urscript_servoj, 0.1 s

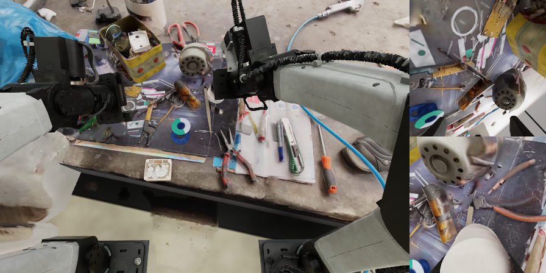R joints 21 102 64 -17 -8 13, 408 -51 88, 49 33 -81, 25 -94 -23, 48. L joints 0 84 48 -19 18 -97, 361 179 107, 56 -31 -77, 83 12 55, 60. Camera 55 -4 558, 41 0 -91, -1 -100 0
servoj([0.3630, 1.7803, 1.1244, -0.2975, -0.1321, 0.2224]) # right
rq_move(124) # right
servoj([-0.0012, 1.4625, 0.8369, -0.3237, 0.3122, -1.6984]) # left
rq_move(93) # left

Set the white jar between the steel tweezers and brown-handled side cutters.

servoj([0.3935, 1.9318, 1.3023, -0.5207, 0.0271, -0.0155]) # right
rq_move(138) # right
servoj([-0.0549, 1.6092, 1.1208, -0.8382, -0.0730, -1.8677]) # left
rq_move(116) # left
